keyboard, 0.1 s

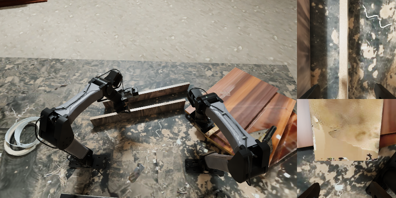R 272 765 289, 24 97 -1, 52 -14 -84, 72. L -118 757 400, 46 89 0, 23 -11 -97, 78. Camera 897, 0 86 51, 100 0 0

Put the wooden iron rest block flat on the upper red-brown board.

R> x1 L> f4 s1 x1
